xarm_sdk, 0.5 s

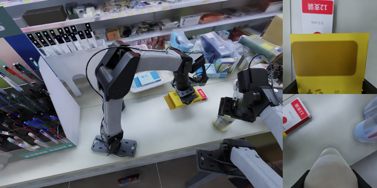R 169 -239 120, 42 -7 -91, -17 -98 0, 64. L 261 -66 84, 12 -21 -97, -89 -45 -1, 87. Camera -180 19 630, 61 18 -77, 17 -98 -9
right.set_servo_cartesian([169.3, -238.9, 120.0, -179.9, -25.1, -10.1])
right.set_gripper_position(591)
left.set_servo_cartesian([260.7, -65.8, 83.6, -179.5, -14.1, -63.2])
left.set_gripper_position(798)

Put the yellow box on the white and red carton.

right.set_servo_cartesian([169.2, -238.9, 119.8, -180.0, -25.1, -10.1])
right.set_gripper_position(459)
left.set_servo_cartesian([313.1, -109.2, 71.0, -180.3, -13.6, -69.3])
left.set_gripper_position(652)
